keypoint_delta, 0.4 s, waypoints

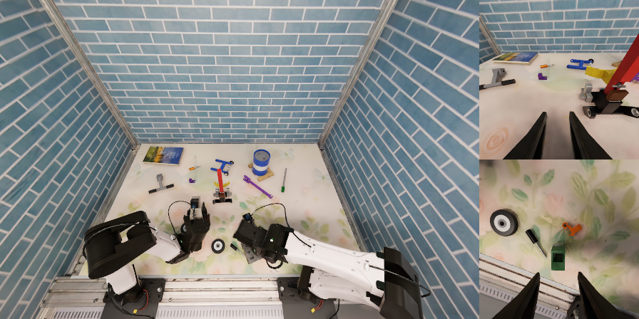R 61 721 174, -13 97 21, 91 4 40, 55. L -170 740 353, -7 25 97, 100 3 7, 32. Camera 801, 1 77 64, 100 -1 0

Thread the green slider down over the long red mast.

R490499502511503509504497503 L499495502497496500506499501
